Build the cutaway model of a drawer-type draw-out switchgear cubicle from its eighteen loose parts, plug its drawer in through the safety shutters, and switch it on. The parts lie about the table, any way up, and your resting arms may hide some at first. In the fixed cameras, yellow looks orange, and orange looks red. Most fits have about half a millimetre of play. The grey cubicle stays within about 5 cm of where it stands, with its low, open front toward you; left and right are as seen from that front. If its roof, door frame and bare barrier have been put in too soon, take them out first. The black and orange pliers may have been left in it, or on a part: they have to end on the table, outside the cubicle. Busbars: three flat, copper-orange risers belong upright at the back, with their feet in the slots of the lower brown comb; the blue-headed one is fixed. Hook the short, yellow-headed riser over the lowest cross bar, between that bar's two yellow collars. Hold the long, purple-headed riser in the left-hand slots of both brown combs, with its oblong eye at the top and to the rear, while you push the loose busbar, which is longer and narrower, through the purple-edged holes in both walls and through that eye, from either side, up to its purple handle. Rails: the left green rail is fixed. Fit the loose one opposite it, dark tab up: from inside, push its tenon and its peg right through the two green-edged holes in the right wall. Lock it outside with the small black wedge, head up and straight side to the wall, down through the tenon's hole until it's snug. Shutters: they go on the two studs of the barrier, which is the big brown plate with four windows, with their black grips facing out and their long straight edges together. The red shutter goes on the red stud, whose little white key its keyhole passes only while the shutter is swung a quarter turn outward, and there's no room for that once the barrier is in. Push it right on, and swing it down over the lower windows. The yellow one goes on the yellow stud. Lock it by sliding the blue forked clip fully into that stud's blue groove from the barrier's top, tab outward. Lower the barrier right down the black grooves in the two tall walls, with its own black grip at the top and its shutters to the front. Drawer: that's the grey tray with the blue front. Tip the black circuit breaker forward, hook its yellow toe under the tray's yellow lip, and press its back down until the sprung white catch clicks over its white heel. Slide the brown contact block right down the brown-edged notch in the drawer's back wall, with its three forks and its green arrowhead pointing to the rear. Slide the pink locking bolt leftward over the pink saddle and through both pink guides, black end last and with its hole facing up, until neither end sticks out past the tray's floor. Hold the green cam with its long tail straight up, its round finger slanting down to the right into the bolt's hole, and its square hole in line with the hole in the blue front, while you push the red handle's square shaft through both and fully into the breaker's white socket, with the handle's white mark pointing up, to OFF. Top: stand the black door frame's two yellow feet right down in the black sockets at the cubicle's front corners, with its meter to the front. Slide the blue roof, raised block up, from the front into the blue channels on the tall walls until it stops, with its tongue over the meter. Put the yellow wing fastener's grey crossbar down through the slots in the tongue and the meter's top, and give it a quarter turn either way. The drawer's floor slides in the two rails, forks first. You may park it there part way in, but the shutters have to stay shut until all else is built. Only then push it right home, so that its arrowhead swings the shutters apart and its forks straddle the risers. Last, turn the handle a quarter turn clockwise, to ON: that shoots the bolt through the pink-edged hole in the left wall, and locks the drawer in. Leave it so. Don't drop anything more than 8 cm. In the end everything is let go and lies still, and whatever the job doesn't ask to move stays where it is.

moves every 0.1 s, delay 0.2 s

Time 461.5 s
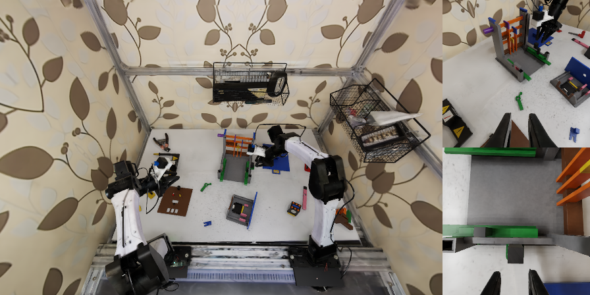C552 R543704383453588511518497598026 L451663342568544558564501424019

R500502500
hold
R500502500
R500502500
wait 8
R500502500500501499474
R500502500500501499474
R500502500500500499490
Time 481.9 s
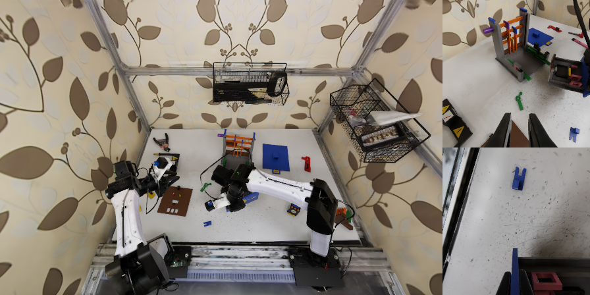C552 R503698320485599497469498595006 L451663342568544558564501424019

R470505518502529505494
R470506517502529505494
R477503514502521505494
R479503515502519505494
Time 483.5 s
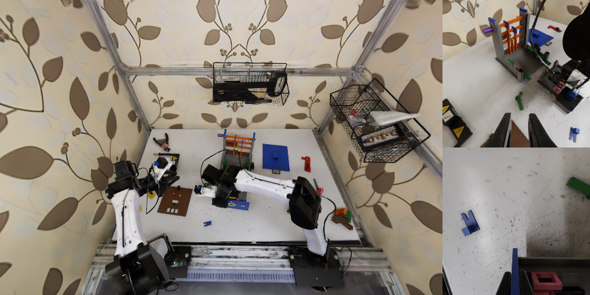C552 R492704329481598504516499599006 L451663342568544558564501424019

R495499511503501502494
R496500510502501502494
R497500508
R498500505
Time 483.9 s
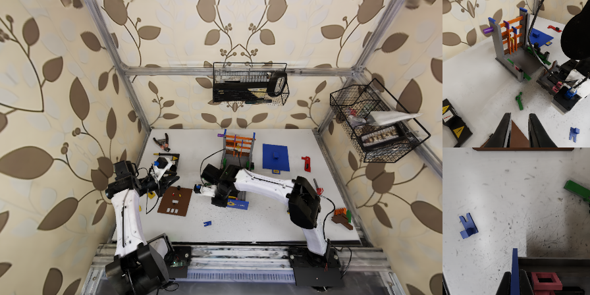C552 R491704331480598505517499599006 L451663342568544558564501424019

R498500501
R499499499
hold
hold
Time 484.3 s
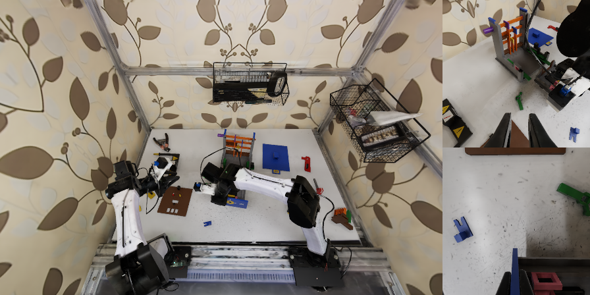C552 R491704332479598506518498598006 L451663342568544558564501424019

R501500501
R501501503501499500494
R502501505
R502502507
R503502509
R503503510
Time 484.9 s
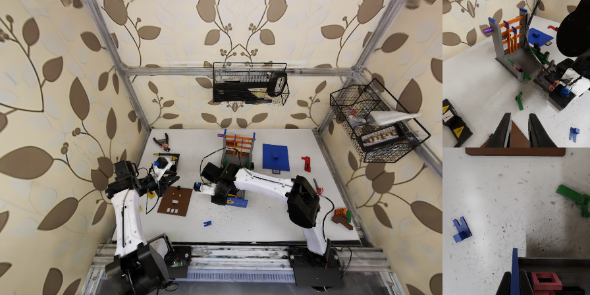C552 R491704333479597507516497599006 L451663342568544558564501424019

R502503510
R501502507
R501501507
R502501507
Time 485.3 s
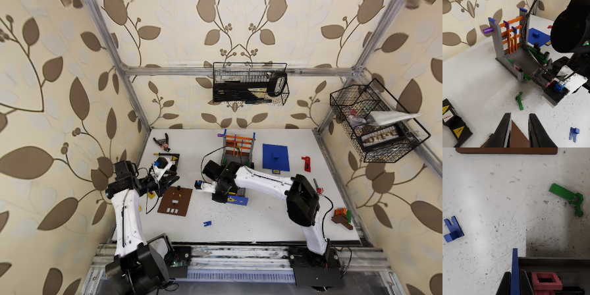C552 R491704336479597507517496599006 L451663342568544558564501424019

R503502508
R503502506
R503502506
R502502506
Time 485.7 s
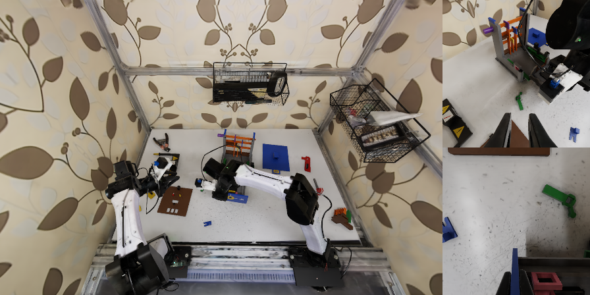C552 R492704339478597508517496598006 L451663342568544558564501424019

R503502507
R505503507
R505503507
R505503505
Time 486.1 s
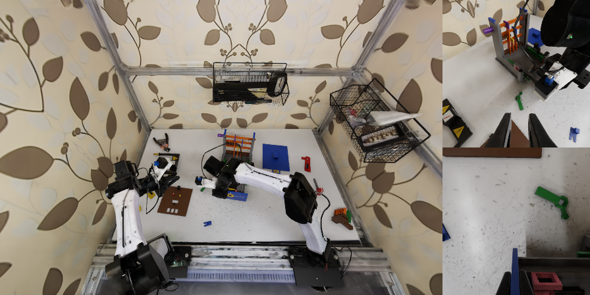C552 R491705342478597509517495598006 L451663342568544558564501424019

R504503503
R504503501
R503502499
R503502499
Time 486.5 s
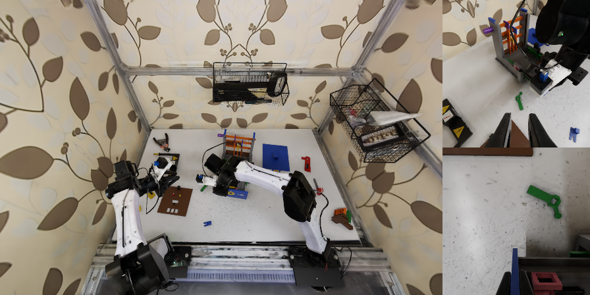C552 R492705344478597509517495598006 L451663342568544558564501424019

R503502498
R503502499
R503502499
R502502499
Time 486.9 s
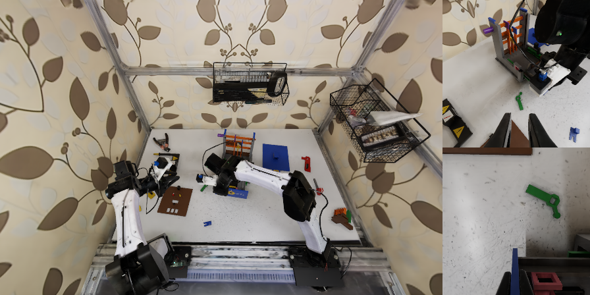C552 R492705344479597509517495598006 L451663342568544558564501424019

R502502499
R502502499
R502502499
R502501499
R502501499
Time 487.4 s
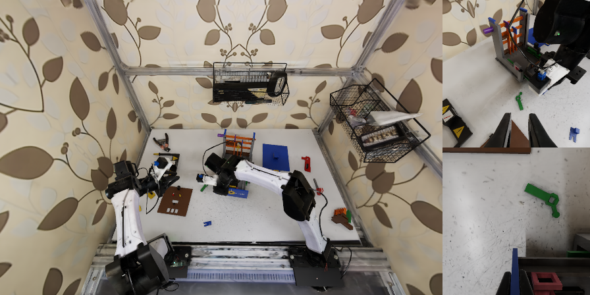C552 R492705345479597509517495598006 L451663342568544558564501424019

R501501498
R501501499
hold
hold
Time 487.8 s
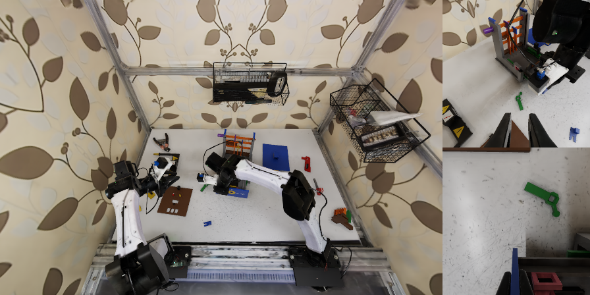C552 R493706345479597507517496599006 L451663342568544558564501424019

R500500502
R501500505
R501500507
R502500509
R502500506
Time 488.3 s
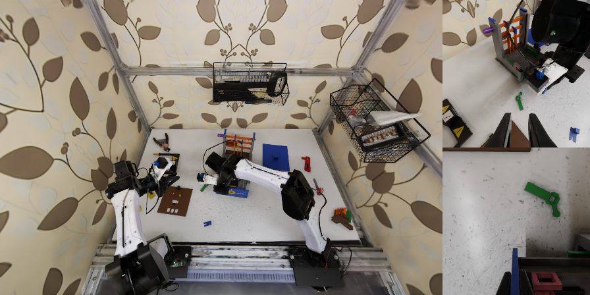C552 R493706346479597507517497599006 L451663342568544558564501424019

R501500506
R501500507
R501500509
R502500507
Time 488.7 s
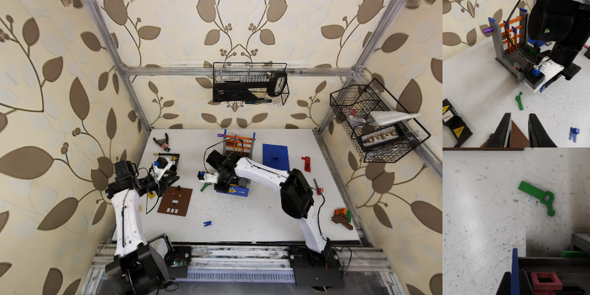C552 R493706348479598506517498599006 L451663342568544558564501424019

R502499507
R501499507
R501499509
R501500507
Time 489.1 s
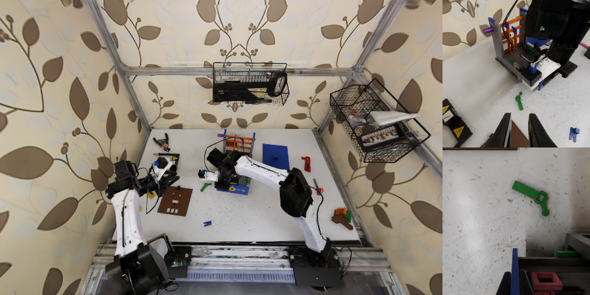C552 R494706350479598506517497599006 L451663342568544558564501424019

R501500507
R501500506
R501500506
R501499504
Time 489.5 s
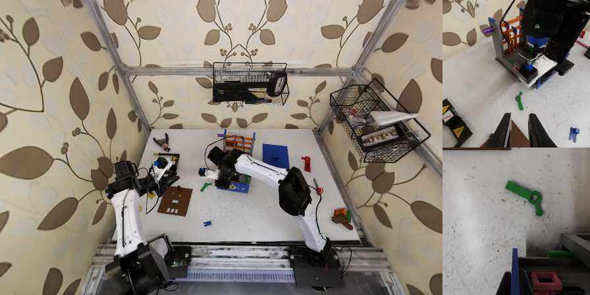C552 R494706352479598506517497599006 L451663342568544558564501424019

R501499502
hold
hold
hold
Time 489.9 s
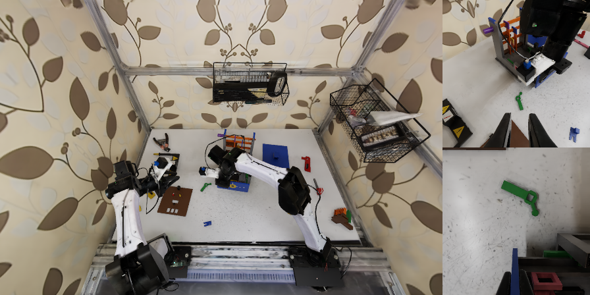C552 R494706353479598506517497599006 L451663342568544558564501424019

hold
R500500500501500500514
R500500500501500500511
R500500500501500500509
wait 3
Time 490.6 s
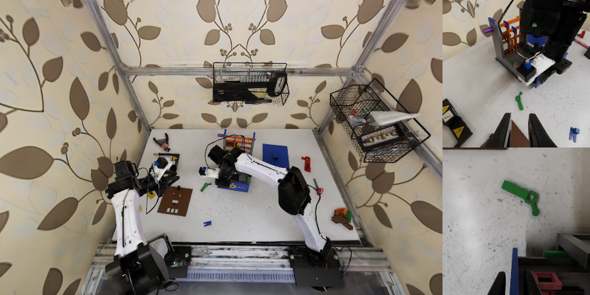C552 R494706354479598507517497599017 L451663342568544558564501424019

hold
hold
R502496499
R502492499
R504486498
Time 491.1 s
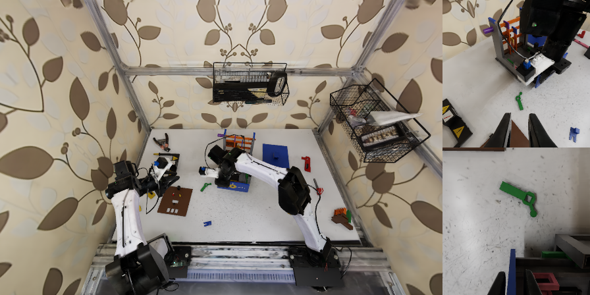C552 R494706354479597507517496599017 L451663342568544558564501424019

R505480498
R505476498
R505472499
R505476499
R504479500
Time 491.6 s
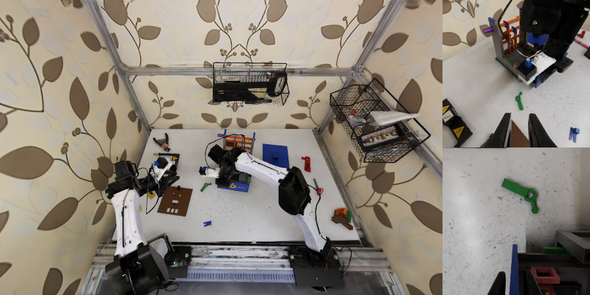C552 R495704353480598506517497599017 L451663342568544558564501424019

R503482500
R502484501
R501484501
R501484501
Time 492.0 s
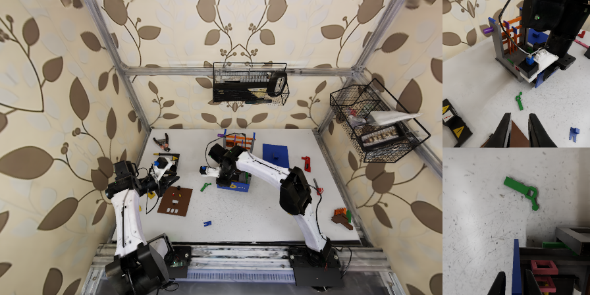C552 R496703353481598506516497599017 L451663342568544558564501424019

R501485502
R500489501
R500496500
hold
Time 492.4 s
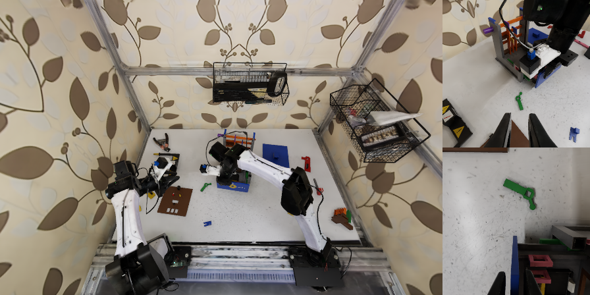C552 R496698353479597508517496598017 L451663342568544558564501424019

R500504499
R500504499
R500504499
R500504499
R500504499
R500504499
R500504499
R500503499
R500503499
R500503499
R500503499
R500503499
R500503500
R499502500
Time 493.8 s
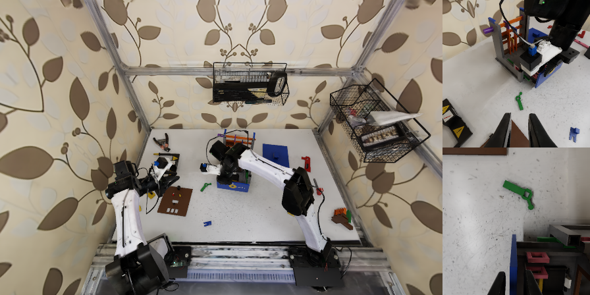C552 R496698353479597508517496599017 L451663342568544558564501424019

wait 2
R505497499499505500500
R511493498498510499500
R520486496498518498505
R526476495499524499505
R532468494500528499506
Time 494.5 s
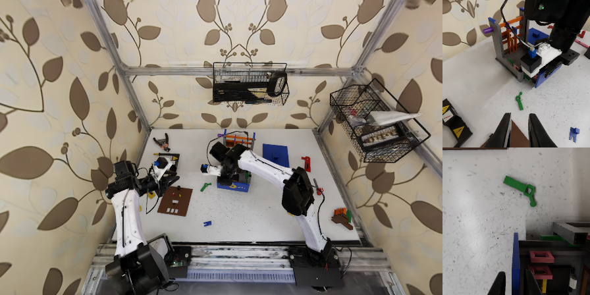C552 R498700352481598506522498598019 L451663342568544558564501424019

R534465495501530499500
R536469495501531498506
R537474494500532497505
R540480492500532497507
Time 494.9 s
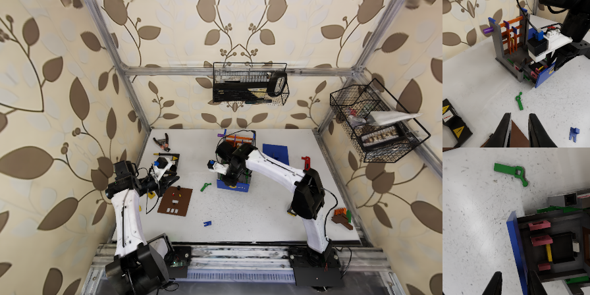C552 R506692350483598509545499590026 L451663342568544558564501424019

R541481492500532497500
R545485491501533498507
R546487492502533498505
R548491491502532498508
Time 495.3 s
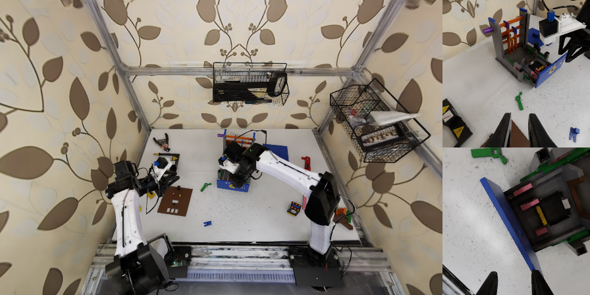C552 R518688347489599511567500574034 L451663342568544558564501424019

R547493492503532499506
R546496492504532499508
R546498491504532499505
R544499491505531499508
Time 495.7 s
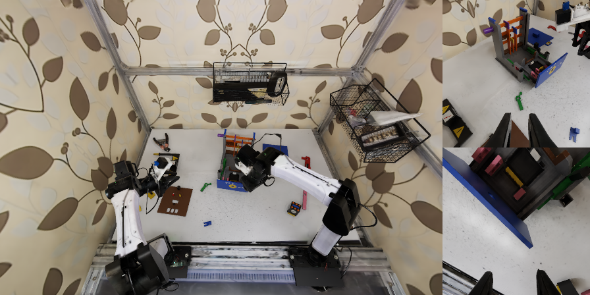C552 R533689342495599511586498552044 L451663342568544558564501424019

R544501490505531499506
R531499495505524499500
R530500495506524499506
R533503494506525499506
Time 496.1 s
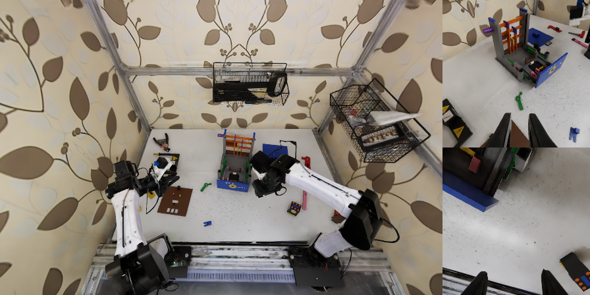C552 R546690336500599513596497528052 L451663342568544558564501424019

R530503494505521498500
R532503493506522499505
R533505492506524499505
R530506492505520498500
